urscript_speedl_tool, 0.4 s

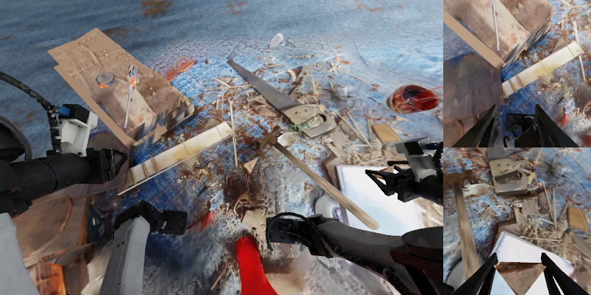R 444 435 103, -14 77 62, 94 -9 33, 68. L -278 339 113, 0 86 51, 100 1 -2, 59. Camera 554, -3 93 37, 100 3 0

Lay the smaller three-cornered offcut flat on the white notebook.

speedl(in_tool([-0.071, 0.065, -0.054, -0.10, -0.03, 0.10]), a=5) # right
rq_move(180) # right
speedl(in_tool([0.000, 0.000, 0.000, 0.00, 0.00, 0.00]), a=5) # left
rq_move(91) # left
